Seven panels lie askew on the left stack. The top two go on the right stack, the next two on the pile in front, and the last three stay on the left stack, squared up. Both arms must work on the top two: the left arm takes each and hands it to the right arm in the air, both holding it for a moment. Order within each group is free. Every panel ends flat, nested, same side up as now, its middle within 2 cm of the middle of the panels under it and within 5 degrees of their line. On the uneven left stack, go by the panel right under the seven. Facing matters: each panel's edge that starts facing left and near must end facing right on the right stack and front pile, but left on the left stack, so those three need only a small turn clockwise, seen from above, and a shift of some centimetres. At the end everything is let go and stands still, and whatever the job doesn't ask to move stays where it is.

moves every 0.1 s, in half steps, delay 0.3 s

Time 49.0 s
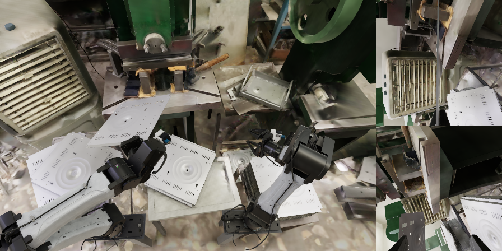C557 R567708373434531569506593464065 L454669346477543587530588464002

R470442541516488505500 L551426537537534473499
R468442541513488507500 L558418542541540472499
R462438545515486507500 L562418548545548472499
R460436544515484507500 L565410552549554472499
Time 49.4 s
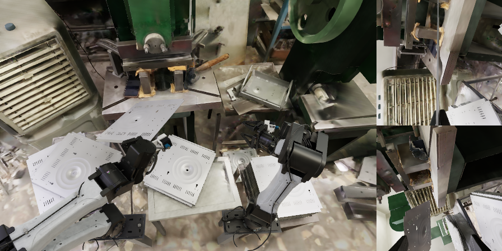C557 R561703378429527565504594466065 L459670347493545589527587458002

R466442537513486507500 L569404559555558473499
R469448533511488507500 L570396563561562474499
R473456526511488507500 L566396568565564476499
R474462522511490507500 L560396570568566480499
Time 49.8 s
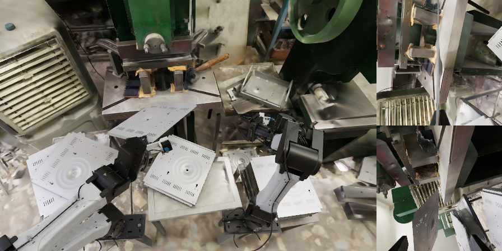C557 R555697383424523561503595469065 L462674350511545588523585453002

R482466520512492505500 L550398569574568483499
R484472519510492503500 L544396566580572483499
R490478517510494503500 L534398561586574484499
R495484514508496501500 L527402557590576486499
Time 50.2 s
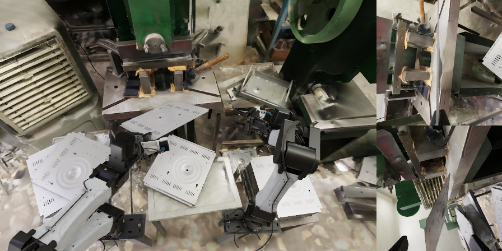C557 R550691386420519557501596471065 L466681359536543583516585449002

R499490510508498501500 L518408546591574488499
R501494508508498501500 L506414539591572490499
R501492508508498501500 L508406525587560494499
R501494508508498501500 L505410514585554498499
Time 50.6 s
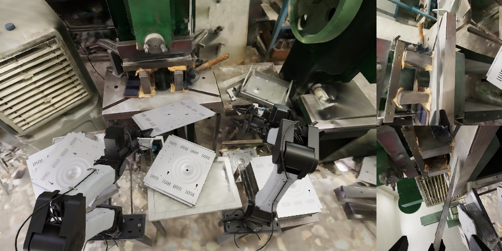C557 R549690387419517556501596472065 L466687367557533575513587452002

R501496508506498501500 L507404509584548502499
R501496508508498499500 L507402509580542503499
R499496506506498499500 L503414506574536505499
R501496506506498499500 L502424502566530506499
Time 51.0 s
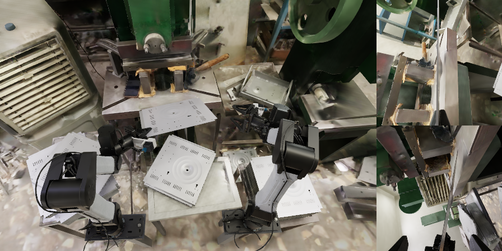C557 R549689388419517557501596472065 L464691370570522567513589457002

R501496506506498499500 L500436500560526508499
R501496508508498499500 L498442498556522507499
R501496508508498499500 L500442500552518507499
R501494508508498499500 L498446500549516509499
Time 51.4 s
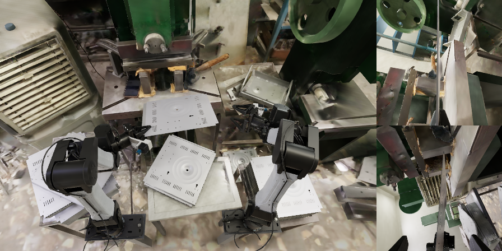C557 R549689388419517557500596471065 L463690371579512560511594468002

R501494508508498499500 L496448500547516508499
R501494508508498499500 L494454501547514508499
R501494508508498499500 L494456501543512508499
R501494508508498499500 L496456500543510508499
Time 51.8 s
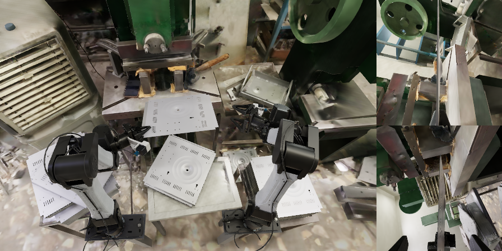C557 R549689388419517557500596471065 L463690370582509557510595471002

R501496508508498499500 L498450500541510508499
R500498504506498499500 L500450502541510508499
L500454502539508508499
L498454504539508508499
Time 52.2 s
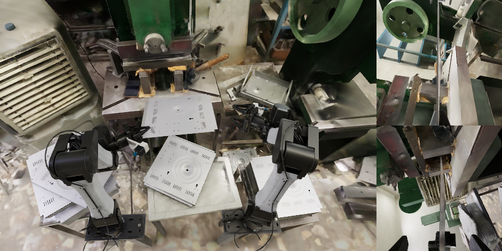C557 R549689388419516556501596473065 L463690370583507555510596473002

L498456502537506508499
L498456502537506508499
L498454502537506508499
L498456502537506508499
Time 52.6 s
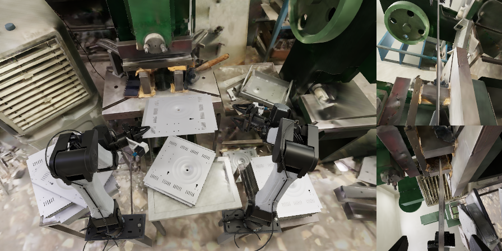C557 R549689388419516556501597474065 L463690370584507555509596474002

L498456502535506507499
L498456502535506507499
L498456502535506507499
L498456502535506507499
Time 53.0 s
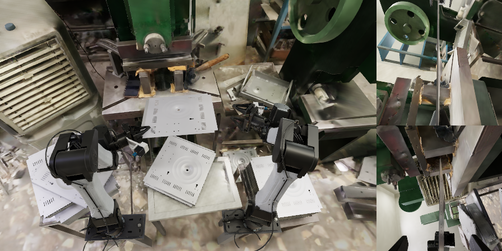C557 R549689388419516556501597475065 L463690370584506554509596475002

L498456502535506507499
L498458502535504507499
L498464502531504507499
L500472502526502506499
L500478502520500504499
L500480504518498504499
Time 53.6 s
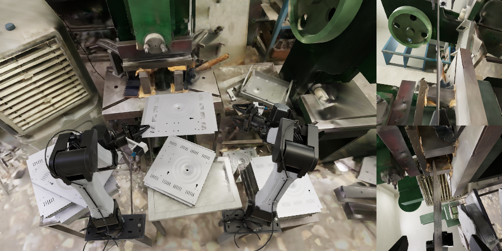C557 R549689388419516556501597475065 L463687370585504553508598480002

L498480504518498504499
L498480504516498503499
L498482504516498503499
L498482504516498503499
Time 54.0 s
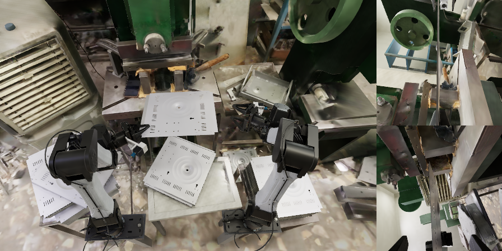C557 R549689388419516556501597475065 L463686370585503552507598483002

L498480504516498503499
L498480504516498503499
L498480504516498503499
R494496499500498500500 L498482504516498503499
R488494499502496500500 L498482504516498503499
R467486493504490500500 L498482504516498503499
R449478487508484503500 L498482504514498503499
R429476481508478503500 L498484504514498503499
R420474476508476503500 L498484504514498501499
R442480480504482502500 L498484504514498501499
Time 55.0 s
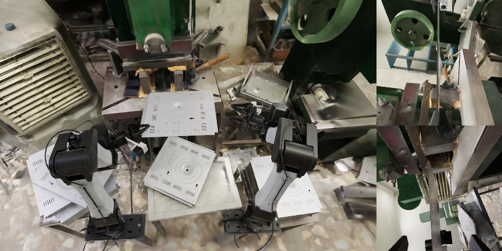C557 R546688388417515554502597476065 L463686370585503552506599484002

R448484479502484502492 L498484504512498501499
R454486482502488502492 L498486504510498501499
R454486482502488502495 L498486504510498501499
R456488480500488502484 L498486504510498501499
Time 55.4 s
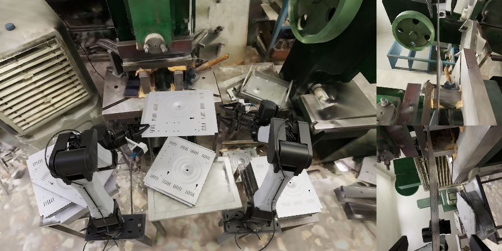C557 R534686385410513542505598480062 L463686370585502552506599486002

R467490483500492500485 L498486504510498501499
R473492483498494500492 L498486504510498501499
R479492486498494500500 L498486504510498501499
R485492489 L498488504508498501499
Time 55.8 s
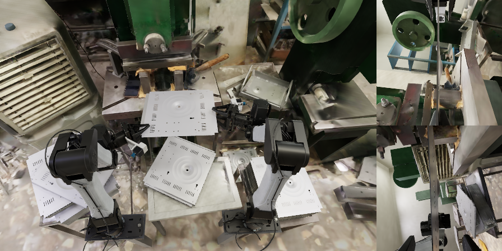C557 R526686383407512536506598482043 L463686370585502552506599486002

R487492489498496500492 L498492504
R487490489500496500492 L498496502
R485490489500496500495
R487490491
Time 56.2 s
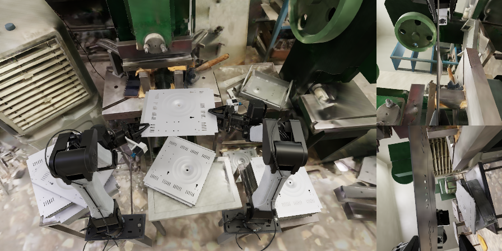C557 R523686382406512532506598481039 L463684370585501552505599490002

R491490491
R497490494
R498490496500500500466
R500490496500500500466
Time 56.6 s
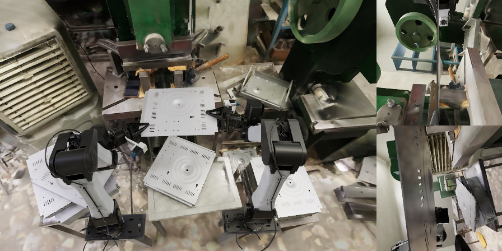C557 R520686381405512530507598481035 L463684370585500552505599491002

R501492494498502500486
R501498494 L500496502506498503498
R501498494 L500496502506498503498
R501498494 L500496502
